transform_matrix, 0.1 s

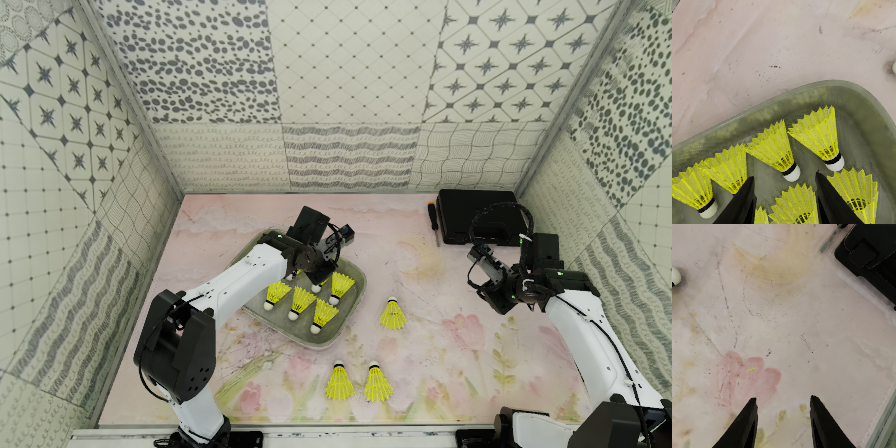R 297 -305 147, 47 15 -87, 56 -82 16, 37. L 380 74 132, 42 -31 -85, -79 -59 -18, 41. Camera -104 49 878, 64 0 -77, -1 -100 0
right matrix: 0.689 0.555 0.467 0.297 0.558 -0.817 0.147 -0.305 0.463 0.159 -0.872 0.147; gripper: 0.037
left matrix: 0.450 -0.786 0.424 0.380 -0.746 -0.592 -0.306 0.074 0.491 -0.178 -0.853 0.132; gripper: 0.041

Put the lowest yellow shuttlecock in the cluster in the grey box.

right matrix: 0.690 0.553 0.467 0.297 0.557 -0.818 0.146 -0.306 0.462 0.159 -0.872 0.147
left matrix: 0.428 -0.812 0.397 0.363 -0.809 -0.540 -0.231 0.051 0.402 -0.222 -0.888 0.127; gripper: 0.042
